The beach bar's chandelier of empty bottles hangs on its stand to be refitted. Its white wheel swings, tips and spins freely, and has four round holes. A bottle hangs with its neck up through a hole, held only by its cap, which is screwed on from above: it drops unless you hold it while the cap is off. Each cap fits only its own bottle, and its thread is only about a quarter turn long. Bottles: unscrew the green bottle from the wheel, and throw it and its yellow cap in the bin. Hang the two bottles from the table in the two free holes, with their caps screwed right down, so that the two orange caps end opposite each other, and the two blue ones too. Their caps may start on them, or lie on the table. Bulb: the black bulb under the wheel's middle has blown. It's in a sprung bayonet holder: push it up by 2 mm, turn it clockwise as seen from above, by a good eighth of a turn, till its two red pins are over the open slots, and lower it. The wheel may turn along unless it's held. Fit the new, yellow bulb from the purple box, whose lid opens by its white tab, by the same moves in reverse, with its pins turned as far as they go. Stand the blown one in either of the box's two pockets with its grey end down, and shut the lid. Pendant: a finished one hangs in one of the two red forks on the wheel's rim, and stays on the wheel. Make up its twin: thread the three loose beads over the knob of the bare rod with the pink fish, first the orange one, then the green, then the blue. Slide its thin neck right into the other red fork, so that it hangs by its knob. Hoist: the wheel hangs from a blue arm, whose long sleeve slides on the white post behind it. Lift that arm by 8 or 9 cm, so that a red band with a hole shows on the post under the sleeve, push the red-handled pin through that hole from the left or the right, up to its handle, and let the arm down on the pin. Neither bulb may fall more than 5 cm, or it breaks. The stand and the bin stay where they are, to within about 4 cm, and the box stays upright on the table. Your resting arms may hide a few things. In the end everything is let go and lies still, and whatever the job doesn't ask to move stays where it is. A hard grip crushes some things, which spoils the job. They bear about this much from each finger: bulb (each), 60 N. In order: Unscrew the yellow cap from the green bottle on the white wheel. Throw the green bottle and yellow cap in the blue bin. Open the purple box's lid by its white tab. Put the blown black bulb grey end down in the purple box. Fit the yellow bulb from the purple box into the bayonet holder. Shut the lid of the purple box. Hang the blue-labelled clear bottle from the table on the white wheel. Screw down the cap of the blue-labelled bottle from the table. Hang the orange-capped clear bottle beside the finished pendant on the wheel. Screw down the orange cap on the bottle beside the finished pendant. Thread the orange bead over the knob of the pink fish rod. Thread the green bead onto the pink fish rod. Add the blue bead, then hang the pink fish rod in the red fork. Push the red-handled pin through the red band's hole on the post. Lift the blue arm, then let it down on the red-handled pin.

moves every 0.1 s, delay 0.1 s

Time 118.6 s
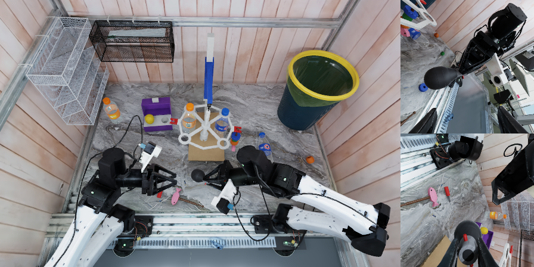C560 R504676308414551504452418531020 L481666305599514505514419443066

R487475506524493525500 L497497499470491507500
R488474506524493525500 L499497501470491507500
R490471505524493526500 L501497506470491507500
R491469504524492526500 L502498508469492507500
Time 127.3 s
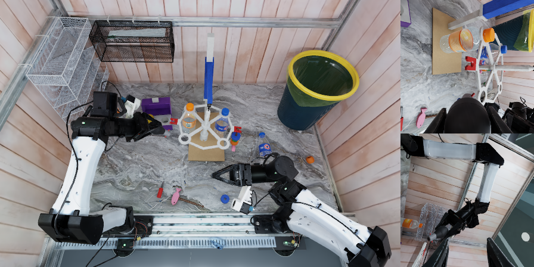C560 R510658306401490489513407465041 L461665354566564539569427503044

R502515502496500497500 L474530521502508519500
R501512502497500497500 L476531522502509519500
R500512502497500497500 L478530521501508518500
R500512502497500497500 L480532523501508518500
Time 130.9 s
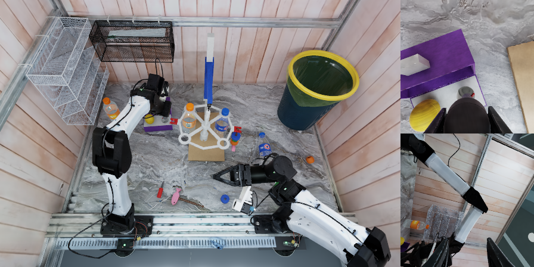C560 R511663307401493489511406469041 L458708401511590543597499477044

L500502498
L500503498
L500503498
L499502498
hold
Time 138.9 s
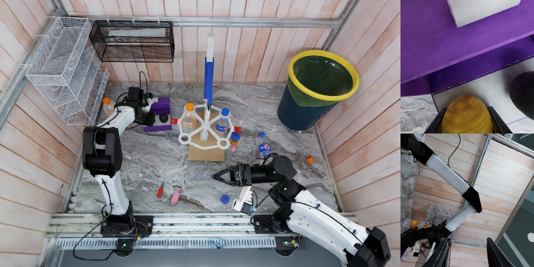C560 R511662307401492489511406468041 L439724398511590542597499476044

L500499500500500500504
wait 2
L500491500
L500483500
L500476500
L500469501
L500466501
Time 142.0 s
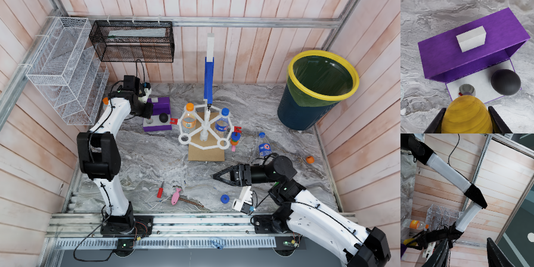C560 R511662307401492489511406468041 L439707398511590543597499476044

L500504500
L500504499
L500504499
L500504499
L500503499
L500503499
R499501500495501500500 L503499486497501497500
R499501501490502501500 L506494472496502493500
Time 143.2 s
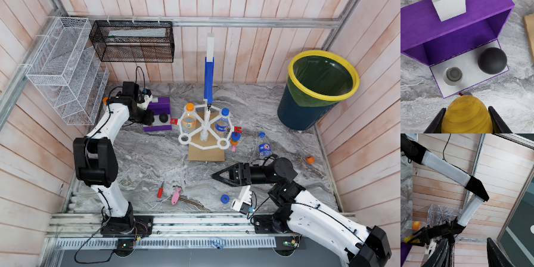C560 R510661307401489492512403477041 L442708387520591538596490473044

R497509505478506503500 L518474455498501484500
R497508506478506503500 L519477455497500484500
R497507507478506504500 L521477455498500483500
R497506507479507504500 L522477455498499483500
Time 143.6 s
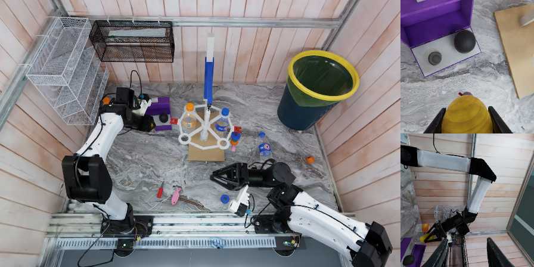C560 R509662308401486498514401495041 L447700375532587537593478471044

R496508507479507504500 L524476456499500483500
R496508508479507504500 L526476457499500482500
R496509510478507504500 L528477458499500482500
R496509510478507504500 L530477457499501481500
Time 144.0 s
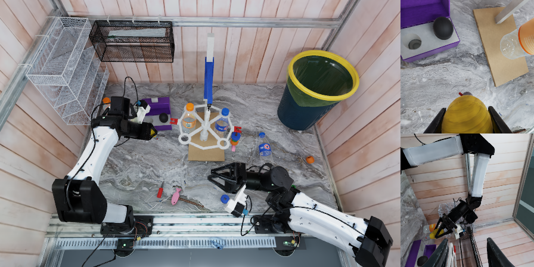C560 R507662309402482506519402511041 L452694362543581539590466472044

R497509509479507504500 L531477458499501481500
R497509509479507504500 L531477459499501481500
R497509509479507505500 L532477460499501481500
R497509509479507505500 L532477462499502480500
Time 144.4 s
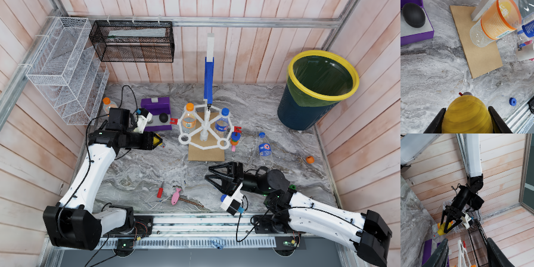C560 R505663311403481515523407528041 L460689350555573539583453471044

R498509509480507505500 L532476464499503480500
R499508509480507506500 L532474466500503480500
R499508509480507506500 L533472467501504480500
R498509508480507506500 L533470468501504480500
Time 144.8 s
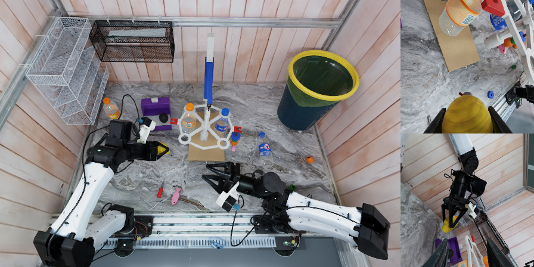C560 R503665313405481524528414543041 L468683338567564538574441468044

R498508508480507506500 L532468470501504481500
R499507508480507507500 L531466474500505481500
R500506508481507507500 L529466478500504483500
R501502507484507507500 L525468483500504484500
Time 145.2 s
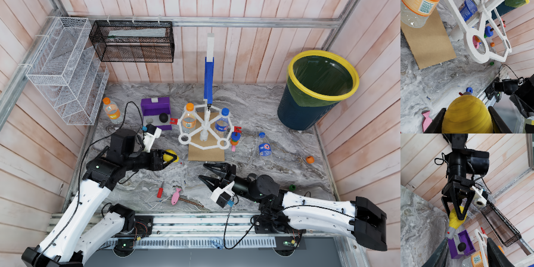C560 R501668314407484533532424556041 L478676328579551534562430463044

R501501506486506507500 L521471486501503486500
R502499505490504506500 L513478493501501490500
R502498504492503506500 L511480495502501492500
R502496502493502506500 L510480497502500493500
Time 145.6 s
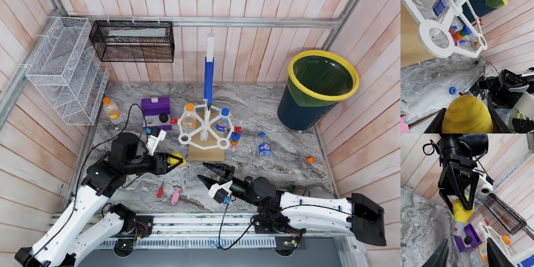C560 R500670316409486540538431562041 L483670322585543530552424461044

R501496501494502505500 L510480497503500493500
R500496500495501505500 L508480498503500493500
R500495500495501505500 L507480499504500494500
R500494500496501505500 L506481499504500494500
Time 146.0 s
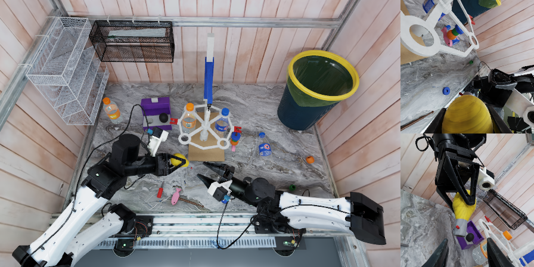C560 R500671317410487543540435565041 L486667321587540529549422462044

R500493499496501505500 L507480498504500494500
R500492500496501505500 L506479498505500494500
R500492500497500505500 L505481499504499494500
R501491500498500505500 L503482501504499495500
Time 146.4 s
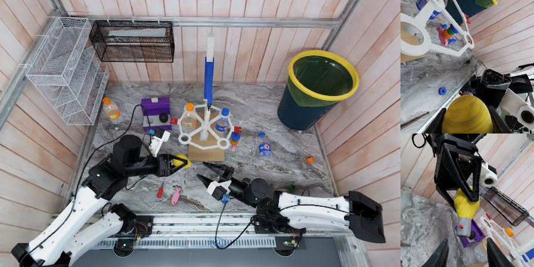C560 R500672317411488545541437566041 L488666319588538527546420461044

R501492499498499505500 L501484502504499496500
R501491499499499505500 L501485502505499496500
R501491498499499504500 L501484502505499496500
R501492498500499504500 L501485502505499496500
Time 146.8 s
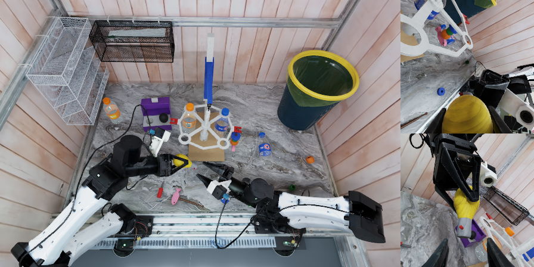C560 R500672317411488545542439567041 L488666320588538528546420462044

R500494499 L501487501504500497500
R500494499 L501489501503500498500
R500497499 L500492500
L500493500
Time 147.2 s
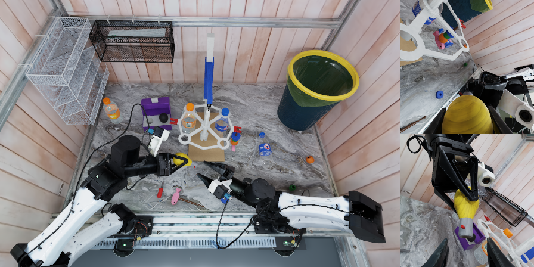C560 R500670317412485545544440567041 L488663320589535529544420459044

L500495500
hold
hold
hold
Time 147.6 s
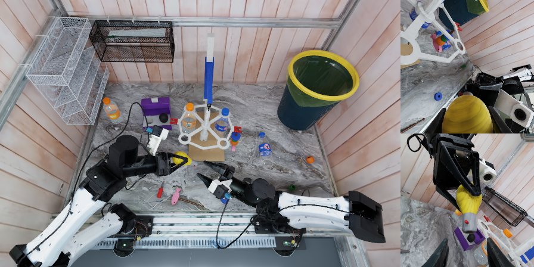C560 R500670317412485545544441567041 L488661320590533530543420458044

L500502500
L500502500
L500502500
L500502500
L500502500
L500502500
hold
R495499503
R489497506
R486496508
R487496507
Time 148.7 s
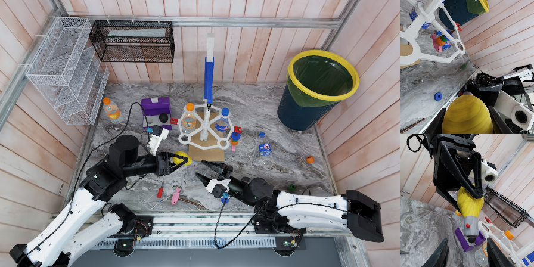C560 R498669318412486544544440567041 L488661320590533530543420458044

R490496507
R494496505
R495496505
R495496505
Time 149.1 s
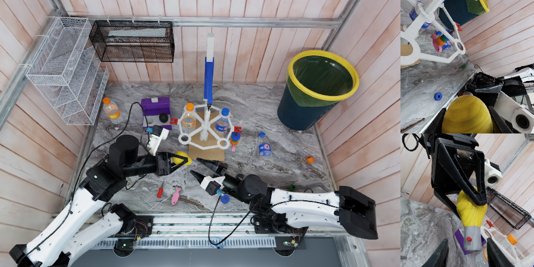C560 R495669319411486544543440567041 L488661320590533530543420458044

R493497506501501501500
R493498506
R495498505
R498498504
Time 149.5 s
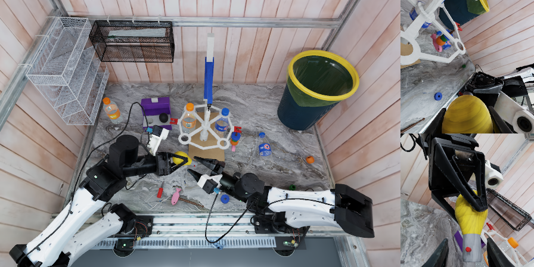C560 R492668320411486544543440567041 L488661320590533530543420458044

R500498503
R500499503
R500500503
R500500503501501500494
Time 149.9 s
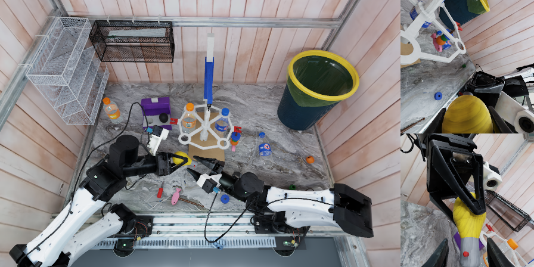C560 R492667321412485544544440567041 L488661320589533530544420458044

R500501502500501500494
R500500501500500500488
R500500500500500500488
R501500500500500500488
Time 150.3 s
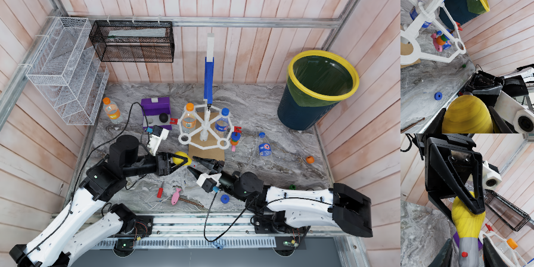C560 R492668321412485545544440567029 L488661320589533530544420458044

R500500500500500500488
R500500500500500500488
R500500500500500500489
R500500500500500500494
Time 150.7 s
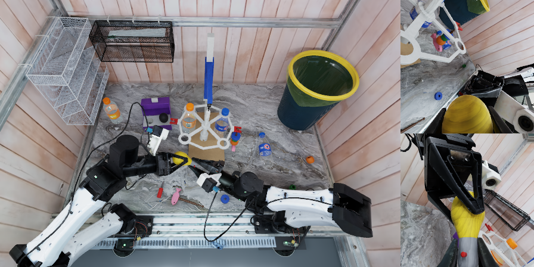C560 R492668321412485545544440567020 L488661320589533530544420458044

R500500500500500500494
R500500500500500500494
R500500500500500500504
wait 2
L500500500500500499517
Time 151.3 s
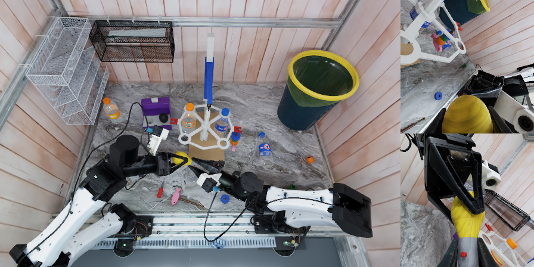C560 R492668321412485545544440567020 L488661320589533530544420458044

L500500500500500500517
L500500500500500500512
hold
hold
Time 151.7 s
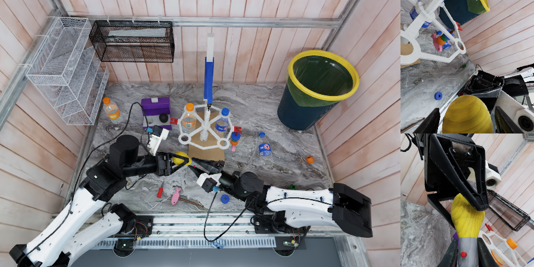C560 R492668321412485545544440567020 L488661320589533530544420458060

hold
L492497497500500500506
L484494495500500500506
L477494490504501501500
L474494486507502502500
R505505500495500500500 L481499484511504504500
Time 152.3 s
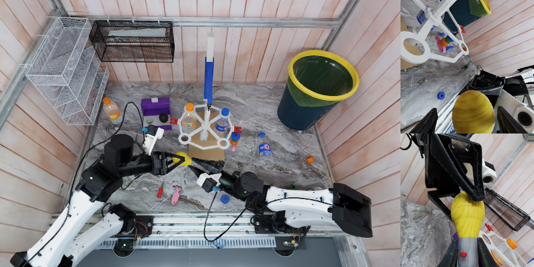C560 R492668321412485545544440567020 L484661320589533532545421458066

R510510500491500499500 L488504485514504505500
R517519499483499499500 L496510488514505506500
R523527499477499498500 L498514491515503506500
R525538498472499496500 L499519495515502507500
